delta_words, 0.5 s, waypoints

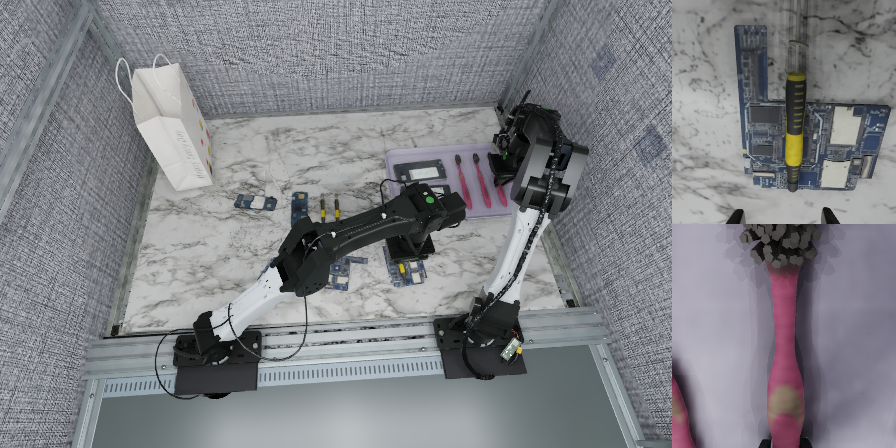R 461 884 618, -1 100 -3, 100 1 5, 12. L 150 826 352, -2 100 -1, 99 2 16, 33. Camera 902, -2 88 48, 100 2 0

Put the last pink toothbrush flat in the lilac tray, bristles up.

R up 7 away 1 tipaway 0 open 20 L right 9 down 12 away 6 tipaway 1 tipright 2 open 1
